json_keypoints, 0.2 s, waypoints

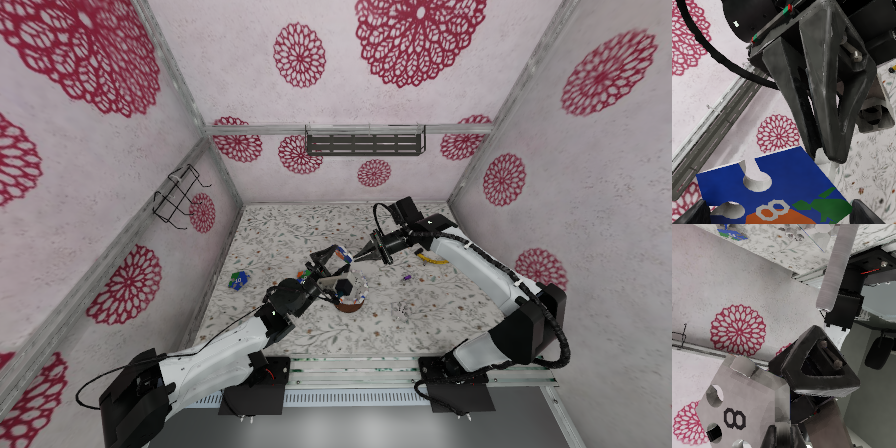R 246 -4 278, -22 89 -40, -89 -35 -30, 8. L 249 45 279, 74 -67 8, -35 -49 -80, 76. Camera -56 59 799, 64 0 -77, 0 -100 0
{"right": {"points": [272.1, -111.1, 326.1, 258.7, 0.7, 282.2, 233.5, -9.2, 273.8]}, "left": {"points": [159.8, 125.5, 268.9, 231.7, 22.0, 240.2, 265.5, 68.8, 317.2]}}

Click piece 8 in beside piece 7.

{"right": {"points": [272.1, -111.1, 326.1, 255.0, -0.7, 281.0, 237.2, -7.7, 275.0]}, "left": {"points": [159.8, 125.5, 268.9, 238.8, 31.9, 256.5, 258.3, 58.9, 300.9]}}
